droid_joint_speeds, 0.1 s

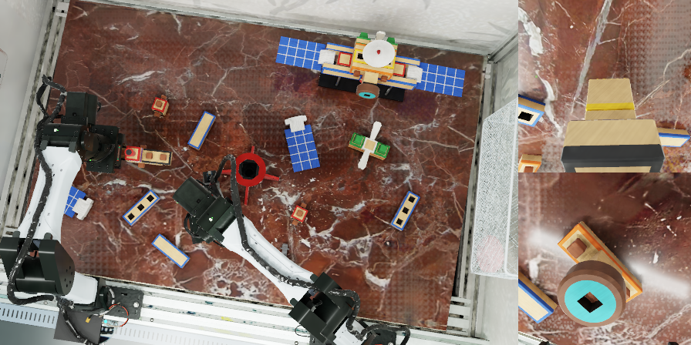R joints 58 116 100 -68 -5 40, 206 52 109, -2 13 -99, 32 -94 -12, 67. L joints 5 99 79 -64 15 -87, 340 289 119, 13 -26 -96, 99 4 12, 31. Camera 126 -62 1361, 17 3 -98, 15 -99 0

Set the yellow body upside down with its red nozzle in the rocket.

[-0.31, -0.82, -0.93, 0.95, -0.56, 0.66, 0.28, -0.17, -0.98, -0.97, 1.01, 0.49, -0.19, 1.00]
